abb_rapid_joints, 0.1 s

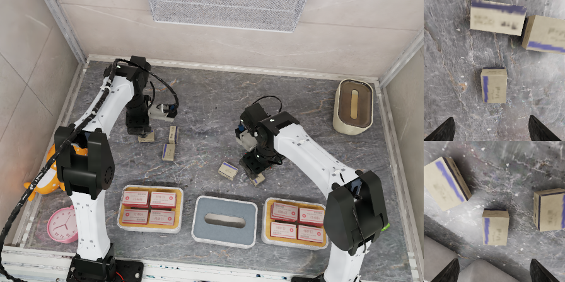R joints 33 115 93 -68 0 -8, 320 -99 85, -1 1 -100, 63 -77 -1, 73. L joints -5 125 110 -73 -1 76, 430 270 89, 3 1 -100, -98 -17 -3, 74. Camera -25 29 917, 45 2 -89, 9 -100 2
T_ROB_R: MoveAbsJ [33.0,114.8,92.7,-68.1,-0.2,-7.5], vmax, fine, tool0;
T_ROB_R: g_MoveTo 72.7;
T_ROB_L: MoveAbsJ [-4.8,125.0,109.8,-72.6,-0.9,76.4], vmax, fine, tool0;
T_ROB_L: g_MoveTo 73.7;

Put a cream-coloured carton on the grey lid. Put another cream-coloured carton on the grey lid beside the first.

T_ROB_R: MoveAbsJ [33.3,114.9,93.1,-68.3,0.5,-7.2], vmax, fine, tool0;
T_ROB_R: g_MoveTo 73.3;
T_ROB_L: MoveAbsJ [-4.3,126.5,111.5,-74.0,-0.3,76.8], vmax, fine, tool0;
T_ROB_L: g_MoveTo 73.0;
